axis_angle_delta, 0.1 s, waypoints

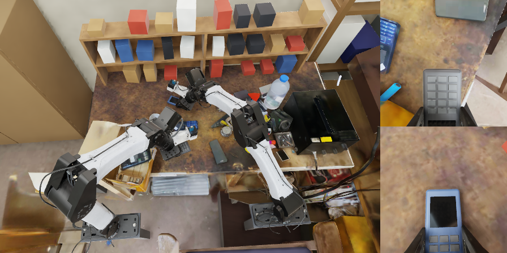R 531 33 14, 29 56 -78, 88 -47 0, 44. L 250 57 104, 11 -30 -95, -95 -31 -1, 44. Camera -86 19 914, 47 -3 -88, -7 -100 -1

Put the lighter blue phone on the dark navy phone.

right position: -0.4 -0.5 3.2; rotation: 0.33 0.05 -0.94 0.8; gripper: 3.3
left position: 0.0 0.1 0.0; rotation: 0.34 0.44 0.83 0.7; gripper: 3.3
